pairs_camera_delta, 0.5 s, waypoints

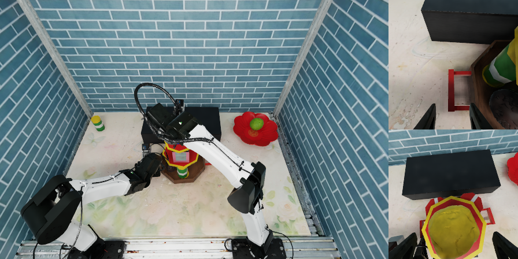R -60 2 767, 3 -8 100, 100 9 -2, 91. L -202 157 905, -6 -18 98, 100 -7 5, 40. Camera 890, 1 -64 -77

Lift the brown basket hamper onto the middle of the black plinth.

R: position x=+35 y=-8 z=-63 rotation rx=+2.5 ry=-5.1 rz=-4.0 grip=-51 | L: position x=+0 y=+0 z=+0 rotation rx=+0.1 ry=+0.1 rz=-0.1 grip=-1
